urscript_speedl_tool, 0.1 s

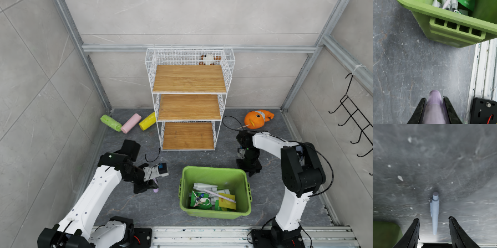R 287 852 390, 1 97 -26, 100 1 8, 38. L -129 731 299, 51 86 5, 18 -5 -98, 21. Camera 883, 0 76 65, 100 0 0

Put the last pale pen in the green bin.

speedl(in_tool([0.002, -0.002, 0.028, -0.01, -0.04, 0.02]), a=5) # right
rq_move(141) # right
speedl(in_tool([0.117, 0.022, -0.053, 0.10, 0.02, -0.12]), a=5) # left
rq_move(255) # left
